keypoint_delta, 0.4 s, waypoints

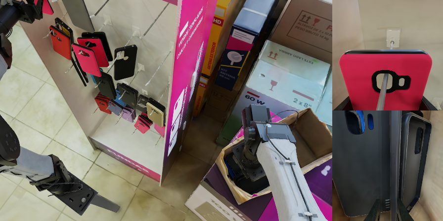R 240 738 168, 13 99 -6, 43 -11 -90, 22. L -373 463 595, 33 2 94, 94 0 -33, 76. Camera 809, 0 90 44, 100 0 0

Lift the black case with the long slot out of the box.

R500501500505499485496501505 L500500503486501505515502495
